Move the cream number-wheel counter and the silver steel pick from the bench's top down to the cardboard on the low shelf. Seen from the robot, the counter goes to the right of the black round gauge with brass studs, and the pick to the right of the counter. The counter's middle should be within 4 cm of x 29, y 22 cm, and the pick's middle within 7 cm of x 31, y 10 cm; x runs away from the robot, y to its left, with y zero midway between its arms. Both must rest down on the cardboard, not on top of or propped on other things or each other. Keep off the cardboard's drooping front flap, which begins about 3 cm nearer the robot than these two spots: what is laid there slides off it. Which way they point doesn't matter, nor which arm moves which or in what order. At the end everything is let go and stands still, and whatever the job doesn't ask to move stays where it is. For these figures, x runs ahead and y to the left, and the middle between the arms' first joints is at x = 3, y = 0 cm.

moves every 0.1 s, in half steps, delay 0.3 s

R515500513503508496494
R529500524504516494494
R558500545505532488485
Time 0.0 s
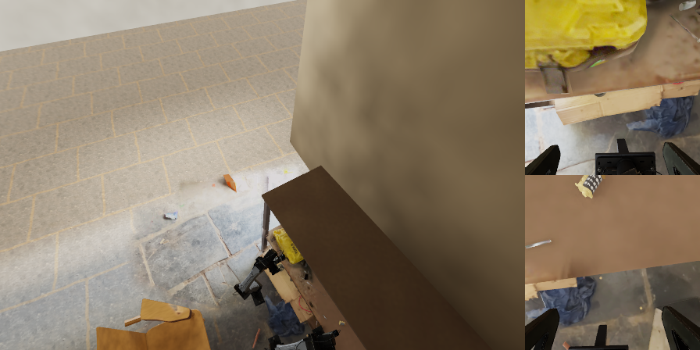C554 R603963278545587518540498408092 L530962390546586521541501409092

R577504558508548485488
R592506564506560481481
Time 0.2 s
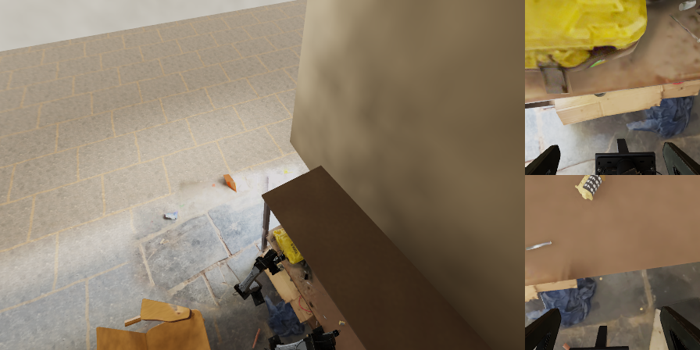C554 R604962279547587518539498408088 L530962390546586521541501409092

R594506561506570479486
R588500548505568478484
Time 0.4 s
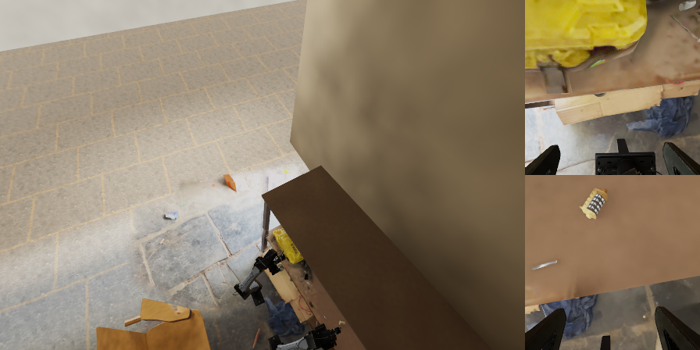C554 R609962284552584517535498406078 L530962390546586521541501409092

R583482537505566473490
R567468523505554473491
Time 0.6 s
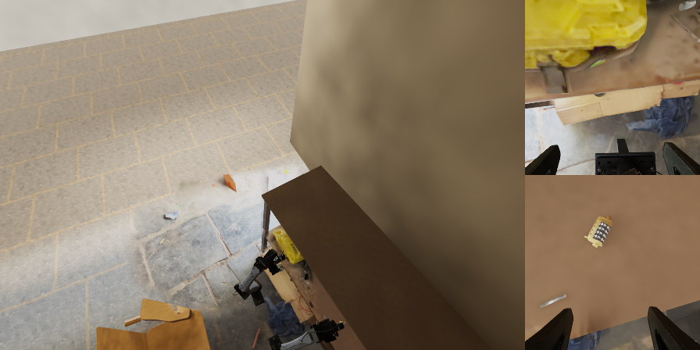C554 R616964291556582512524498403065 L530962390546586521541501409092

R555462518505544473495
R535466507505530478500
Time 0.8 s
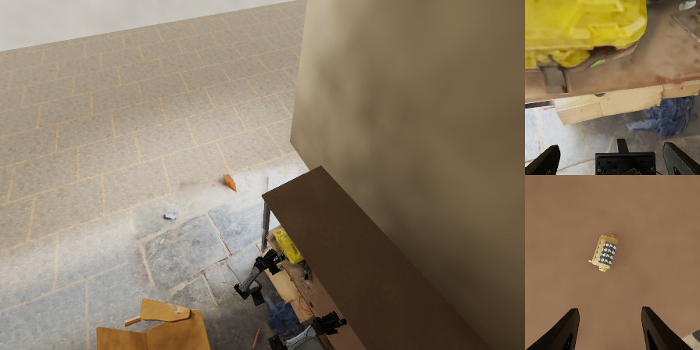C554 R623968297559581502510496401054 L530962390546586521541501409092

R521468503505520482500
R511470499503512488500
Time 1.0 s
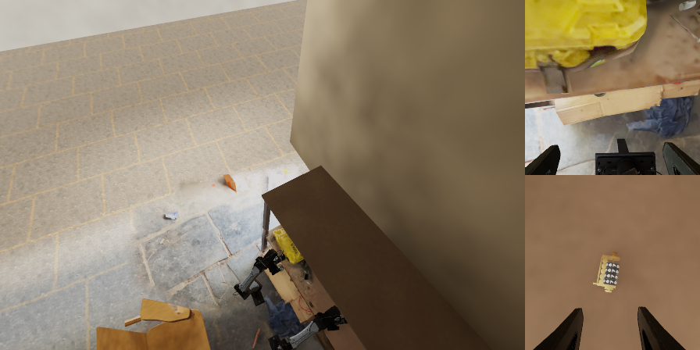C554 R628967299562578495497495400049 L530962390546586521541501409092

R510472502504508489500
R509476505502504490500
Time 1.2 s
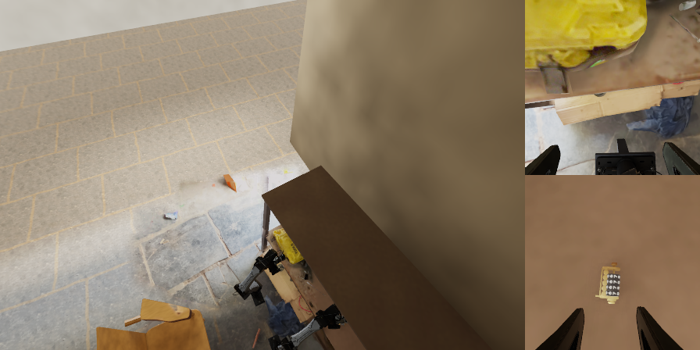C554 R630967300564576491491496401048 L530962390546586521541501409092

R507480505503504492500
R504484505501502493500
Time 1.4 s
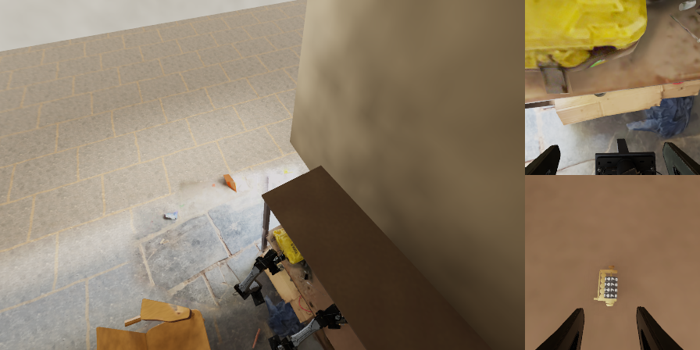C554 R630966299566575490488497401048 L530962390546586521541501409092

R504488503
R503494501
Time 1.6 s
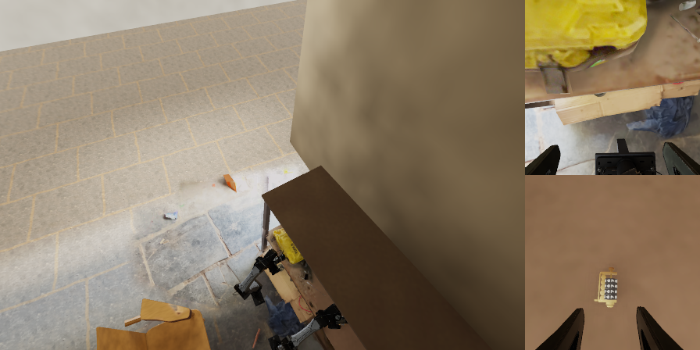C554 R631965299566574489487497401048 L530962390546586521541501409092

R503496501
hold
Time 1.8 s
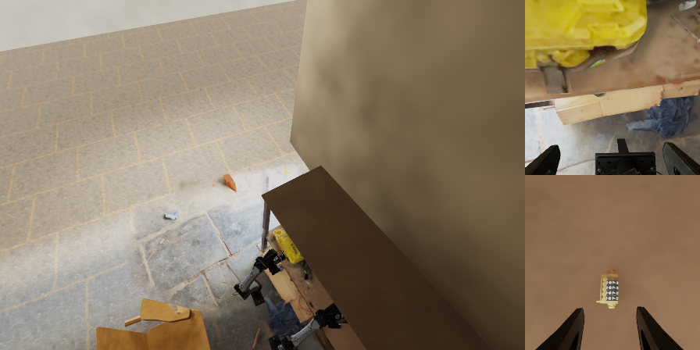C554 R631964300567573489487497401048 L530962390546586521541501409092

hold
hold
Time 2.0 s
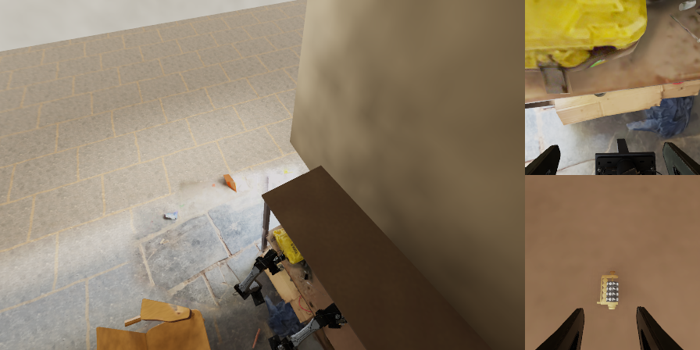C554 R631964300568572489486497401048 L530962390546586521541501409092

hold
R513514500500504500500
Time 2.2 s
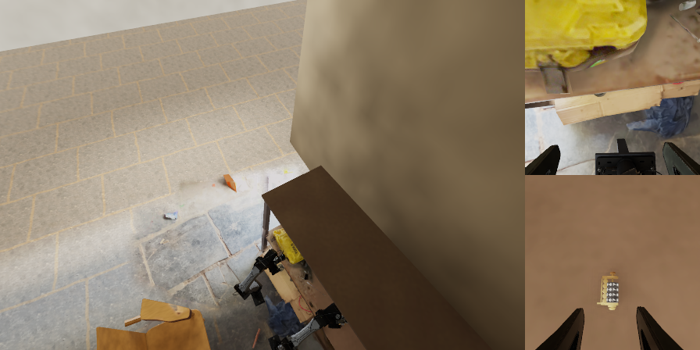C554 R631963300568572489486498401048 L530962390546586521541501409092

R528530498500506500500
R533546495499508503500
R530562488496508506500
R518568482495508509500
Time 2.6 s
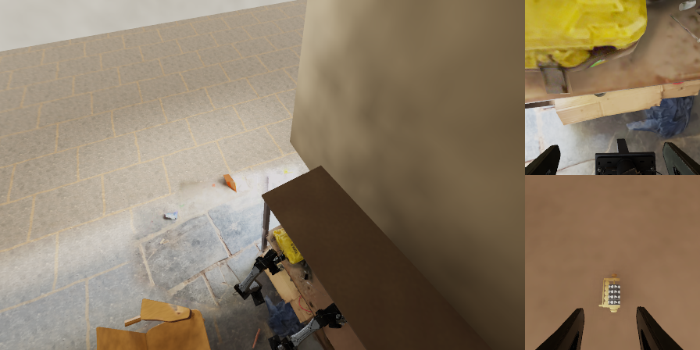C554 R633963301570571489486499401048 L530962390546586521541501409092

R512566479495508509500
R506554479495506509500
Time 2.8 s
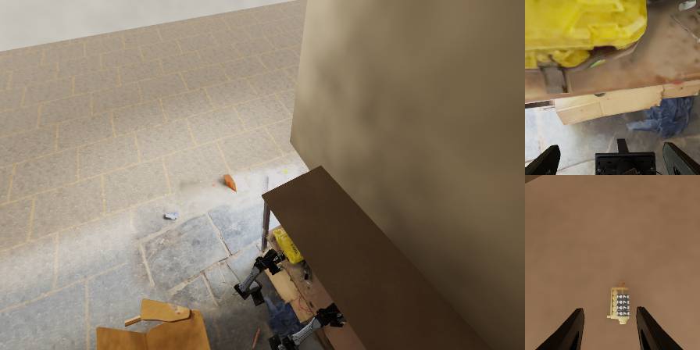C554 R636965302571570490485501401048 L530962390546586521541501409092

R502548481495506507500
R501538479495504507500
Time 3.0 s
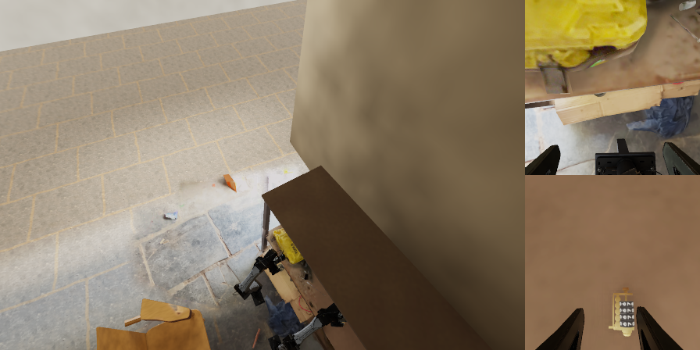C554 R638969302570570489484500401048 L530962390546586521541501409092

R499534480495504507500
R499526480496504506493
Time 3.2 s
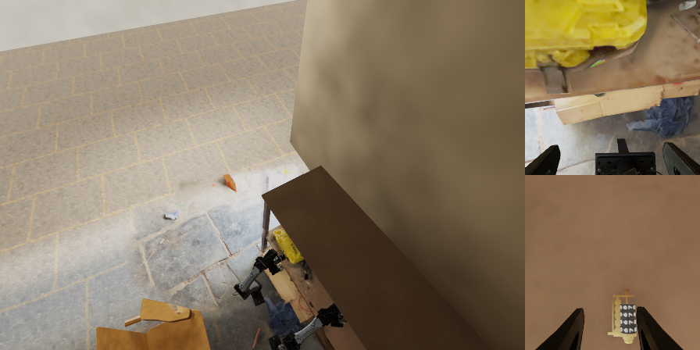C554 R638971302570570489484500401048 L530962390546586521541501409092

R497526481496504506493
R497526481496504506467
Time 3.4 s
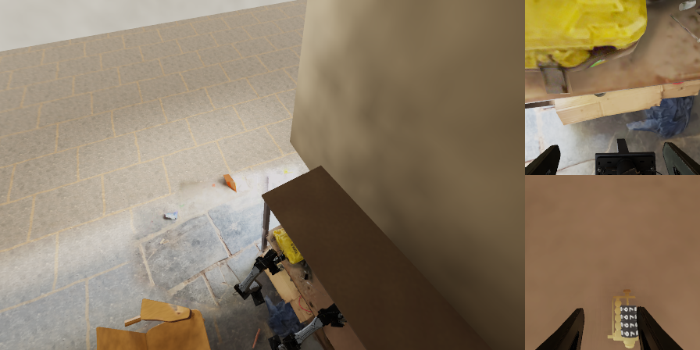C554 R638972302570571488484500401048 L530962390546586521541501409092

R497526481496504506470
R497518486498504505487
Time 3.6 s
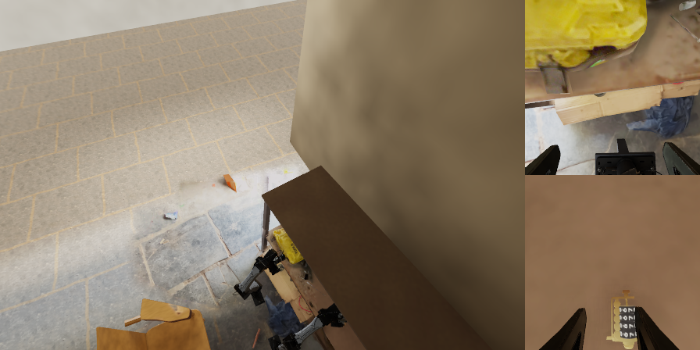C554 R638972302570570488483500401043 L530962390546586521541501409092

R496516487498502505492
R494492487498502505492
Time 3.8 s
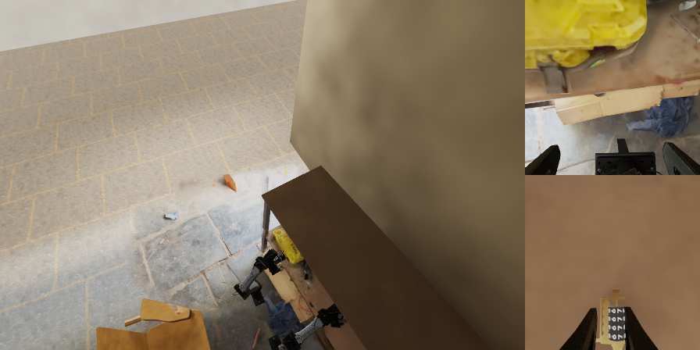C554 R638973302569571487483499401023 L530962390546586521541501409092

R490466489498502505492
R485446496
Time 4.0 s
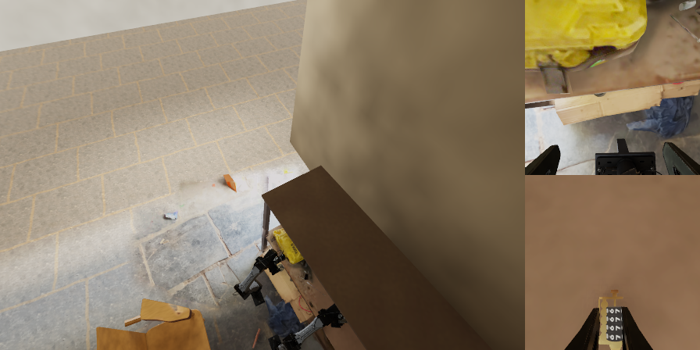C554 R639974301569571487483499402020 L530962390546586521541501409092

R487432511
R495438518505498491490
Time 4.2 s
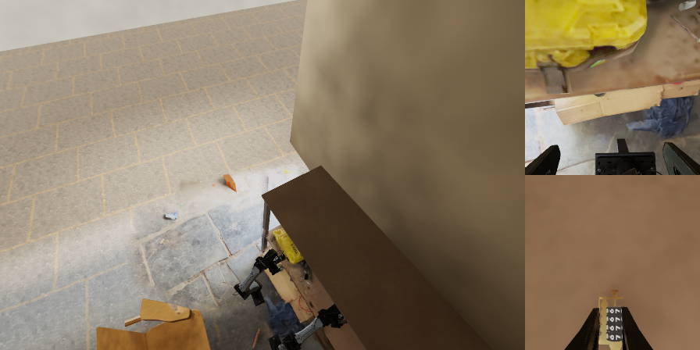C554 R638973300568572486482498402020 L530962390546586521541501409092

R502452517505498488490
R502468517503498492490
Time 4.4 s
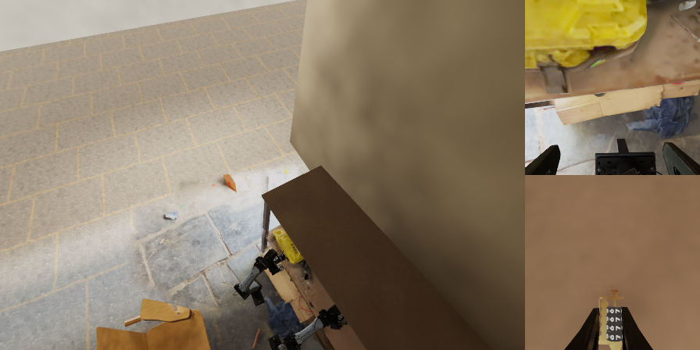C554 R636972298564575483481495402020 L530962390546586521541501409092

R500474518504498494490
R500474518504498494490
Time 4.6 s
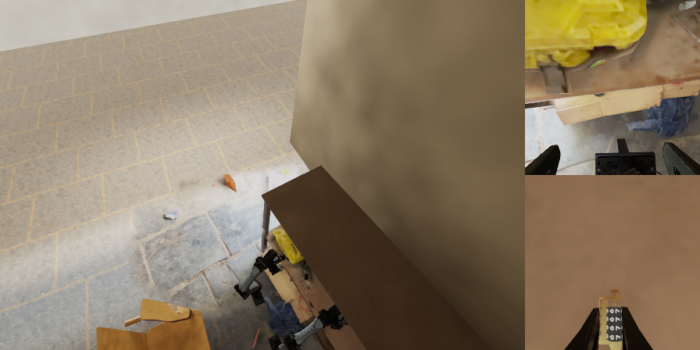C554 R635968298565574483480496402020 L530962390546586521541501409092

R500472518505496493490
R499476516504496494490
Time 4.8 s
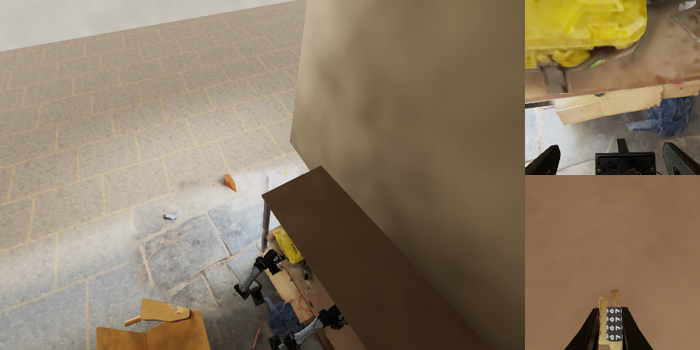C554 R635968298565574483480495402020 L530962390546586521541501409092

R498486510
R499490507
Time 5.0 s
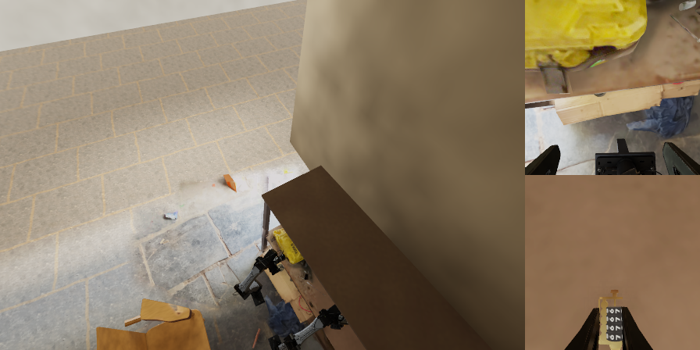C554 R636967298566574484480496402020 L530962390546586521541501409092

R501496502
hold
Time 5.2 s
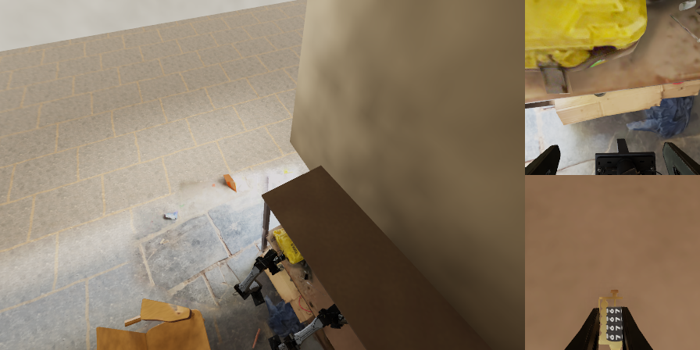C554 R636966299567573485481497402020 L530962390546586521541501409092

hold
hold
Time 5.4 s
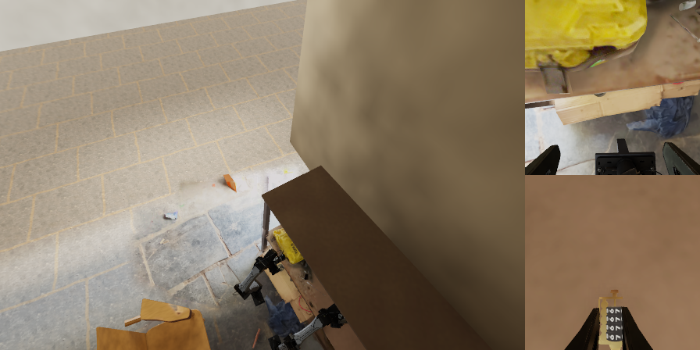C554 R636965300567572485481498402020 L530962390546586521541501409092

R475502508500490500490
R452502517499482498490
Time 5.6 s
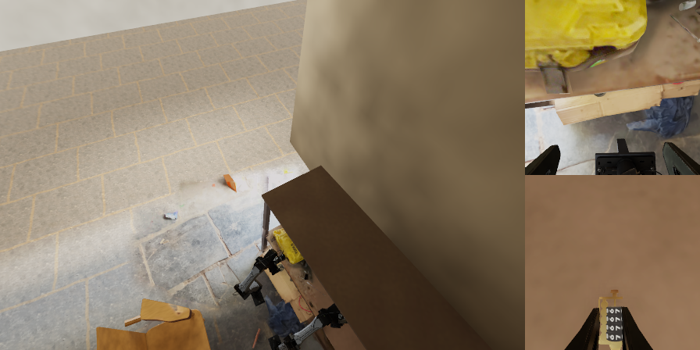C554 R636965300568572485481498402020 L530962390546586521541501409092

R405504529499466498490
R371496536501452497490
R349492542503442496490
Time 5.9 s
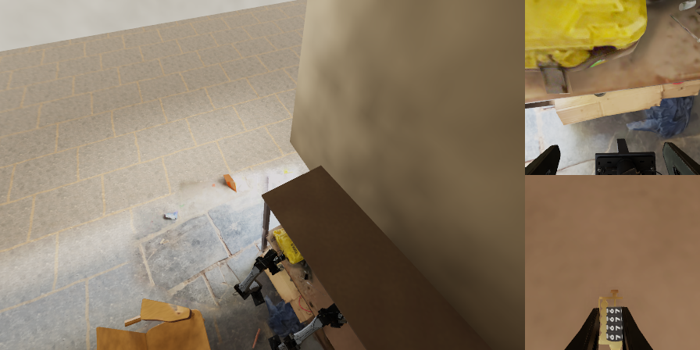C554 R635965301568572486483498402020 L530962390546586521541501409092

R344496545503438496490
R343508548499438498490
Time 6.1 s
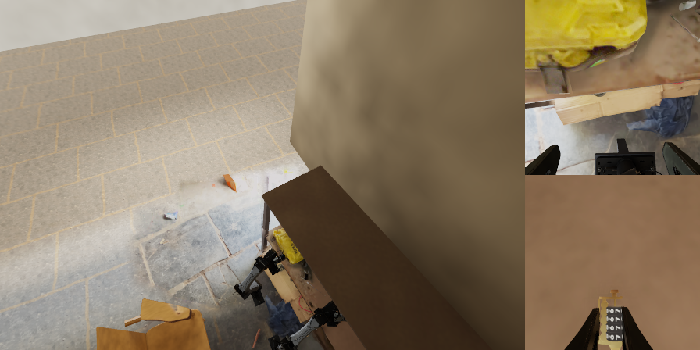C554 R627966304569572492491497400020 L530962390546586521541501409092

R347518550497438499490
R349528551497440499490
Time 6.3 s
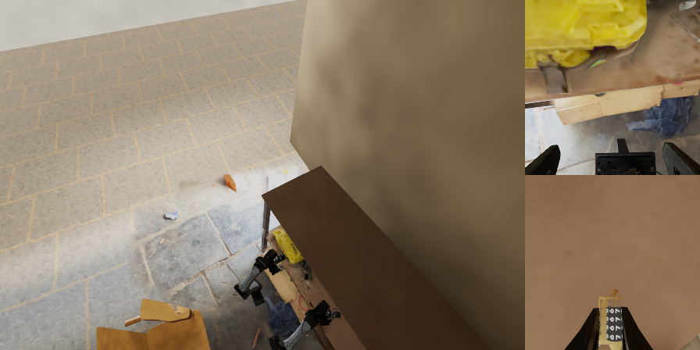C554 R614964307571570504506499400020 L530962390546586521541501409092

R351538550497442499490
R363562551497452499490
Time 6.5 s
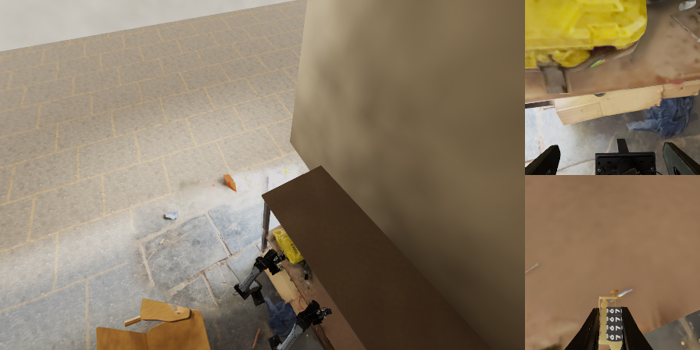C554 R601963312571569517524499403020 L530962390546586521541501409092

R379580553499462498490
R402604555499476498490
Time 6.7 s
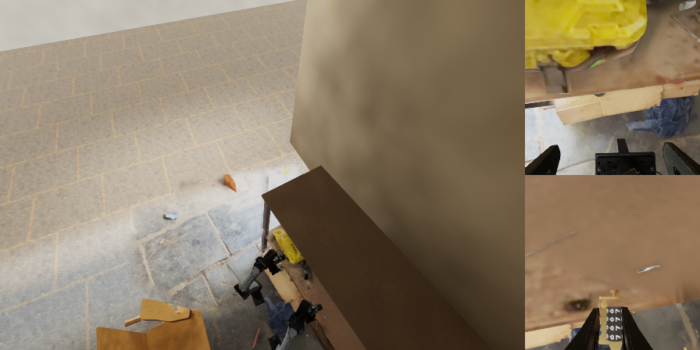C554 R588964317567568529541499409020 L530962390546586521541501409092

R419620553499486498490
R439634548499496498490
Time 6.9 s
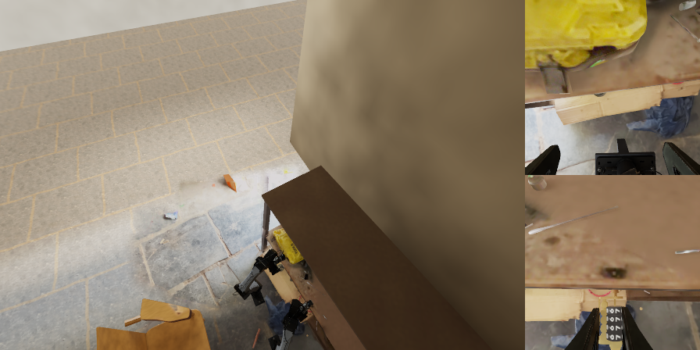C554 R575968323562568540556498417020 L530962390546586521541501409092

R451646546497502499490
R460652546496504500490
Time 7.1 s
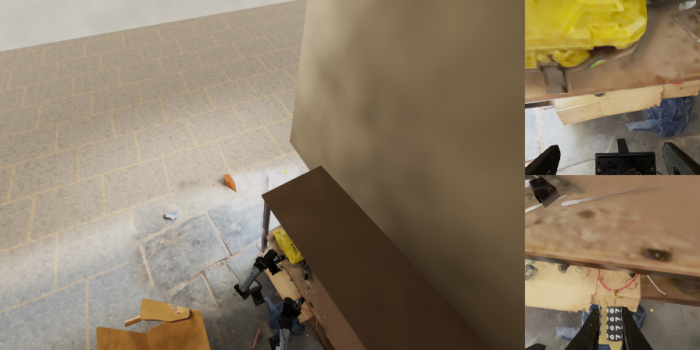C554 R566976329558567547564499423020 L530962390546586521541501409092

R464652549496504500490
R467646556493502499490
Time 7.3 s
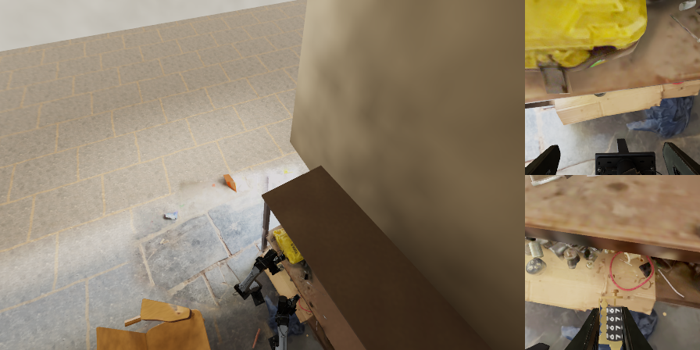C554 R560986335556565550567500426020 L530962390546586521541501409092

R471642563491500500490
R476632574489498501490
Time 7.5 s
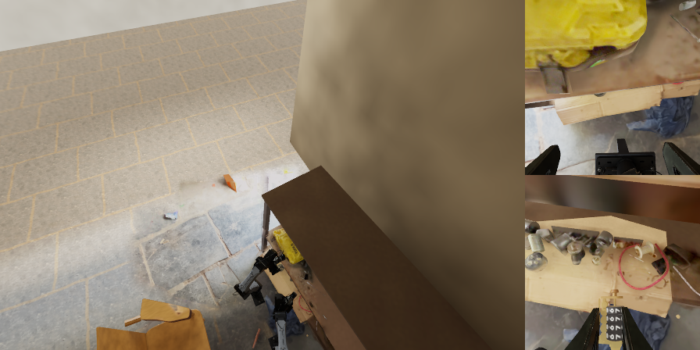C554 R556997342556565551567500426020 L530962390546586521541501409092

R480626581490496503490
R485606601491492504490
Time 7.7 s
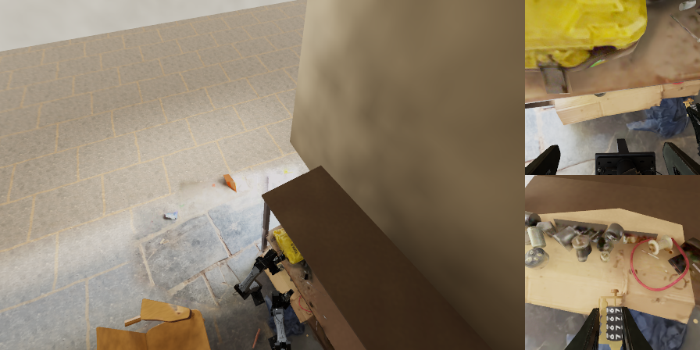C554 R553999349556565552568500427021 L530962390546586521541501409092

R485584623496488506490
R488572630496486506490
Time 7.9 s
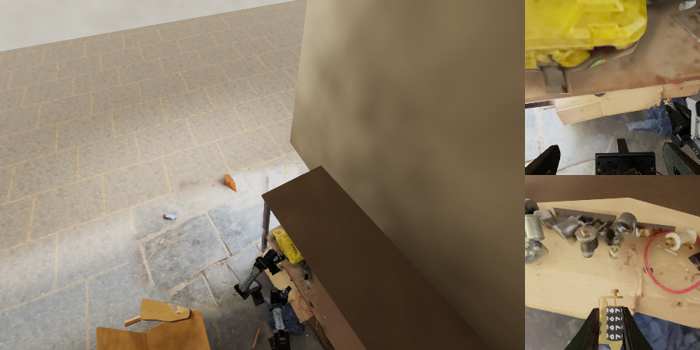C554 R551999355556567550568498427021 L530962390546586521541501409092

R493570626493486508490
R503566601492486506490
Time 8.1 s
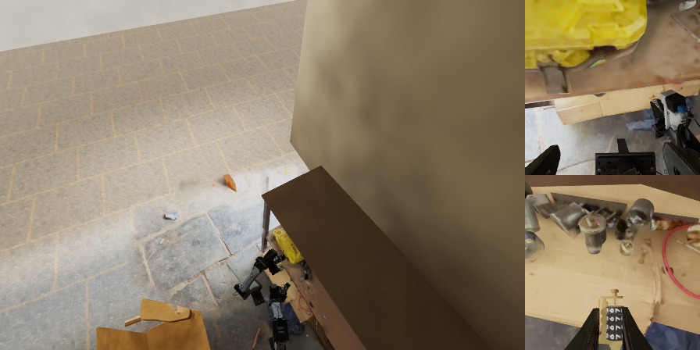C554 R549999364554568549569497428021 L530962390546586521541501409092

R510558580494490505490
R517554548493492504490
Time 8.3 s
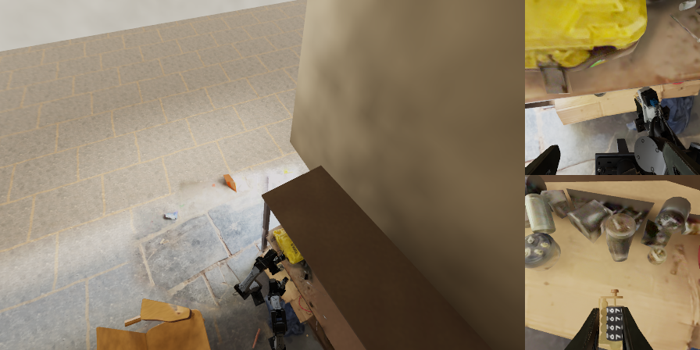C554 R547999376552569551572498430021 L530962390546586521541501409092

R518550531495494504490
R519542515497496504490
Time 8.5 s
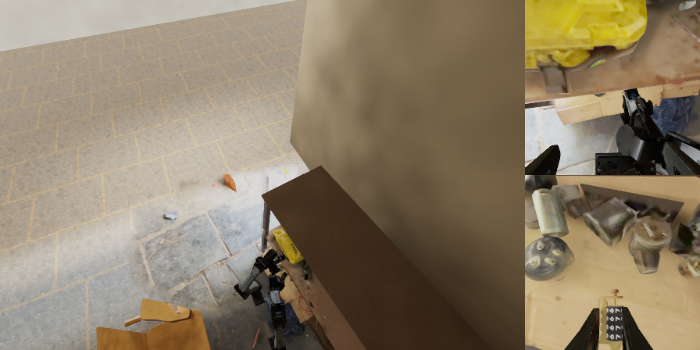C554 R547999385549570551574498432021 L530962390546586521541501409092

R518536509
R513524505
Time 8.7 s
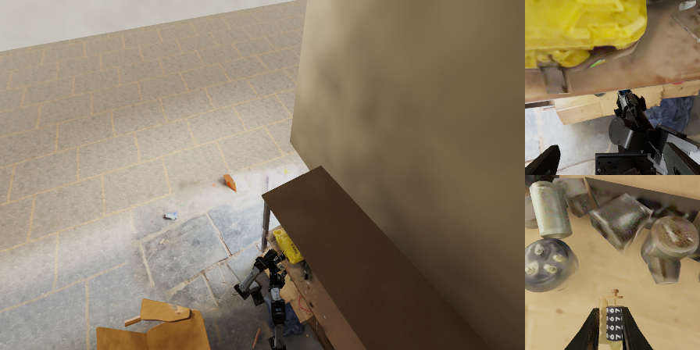C554 R547999389548571551575497434021 L530962390546586521541501409092

R512516501
R511512499
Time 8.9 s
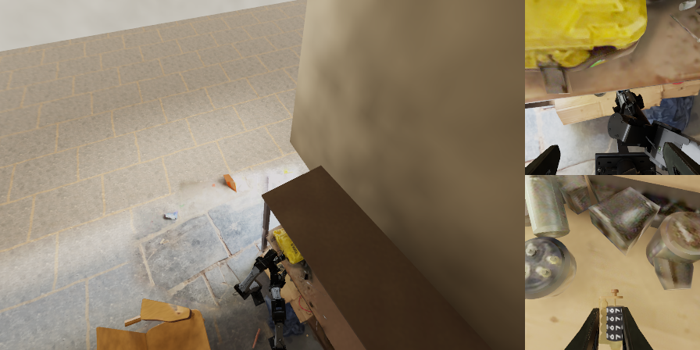C554 R548999390547572551575498434021 L530962390546586521541501409092

R511512499
R513512498
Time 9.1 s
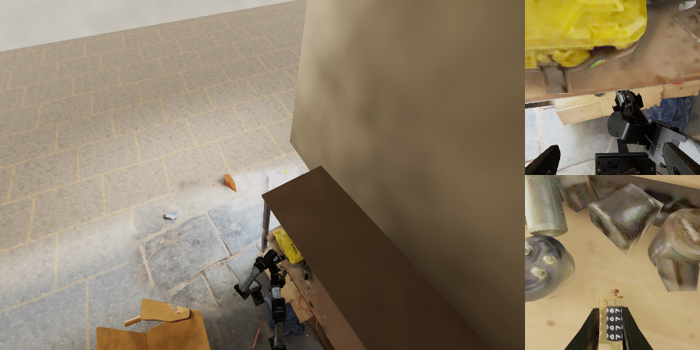C554 R548999391547572552575498434021 L530962390546586521541501409092

R511512499
R510512497
R507512496
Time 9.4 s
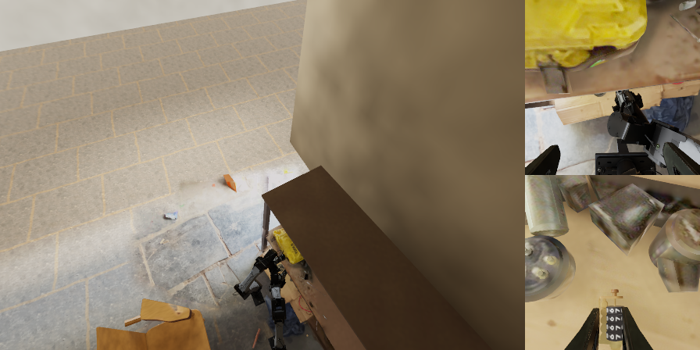C554 R548999391547572552575498434021 L530962390546586521541501409092

R505512496
R504512494
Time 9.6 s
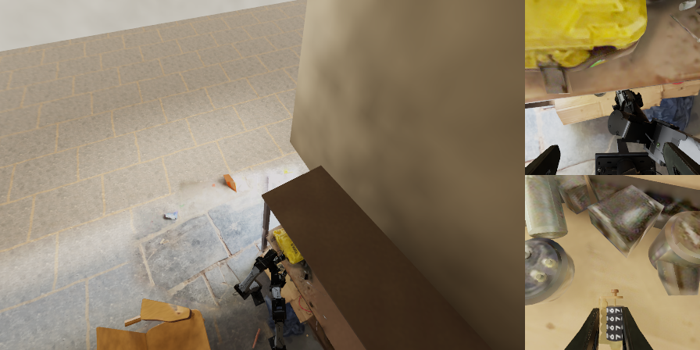C554 R549999391546572552576499435021 L530962390546586521541501409092

R502512495
R502510495
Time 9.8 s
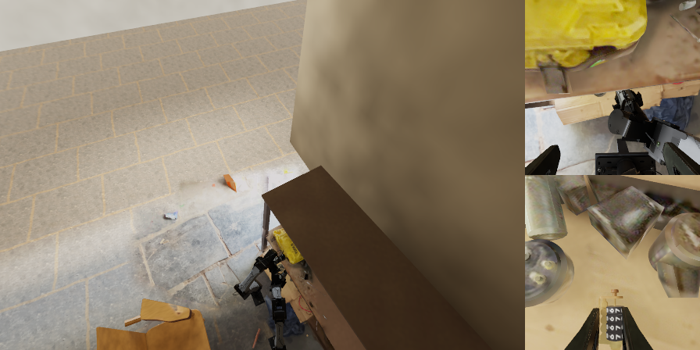C554 R549999391546572552576499435021 L530962390546586521541501409092

R502510495
R502510495
